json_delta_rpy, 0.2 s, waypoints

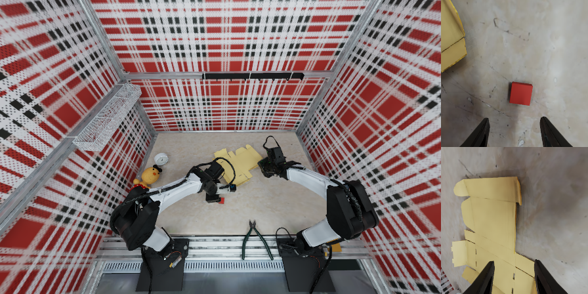R 383 -186 81, 54 18 -82, -68 -47 -56, 46. L 218 70 66, 3 -30 -95, -100 -2 -2, 57. Camera -54 54 799, 64 0 -77, 0 -100 -1

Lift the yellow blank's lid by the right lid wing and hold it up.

{"right": {"position": {"x": -0.9, "y": 5.0, "z": -1.9}, "rotation": {"roll": 0.6, "pitch": 1.6, "yaw": -0.1}, "grip": 0.48}, "left": {"position": {"x": -8.8, "y": 3.5, "z": 2.7}, "rotation": {"roll": -1.4, "pitch": 1.5, "yaw": -1.5}}}
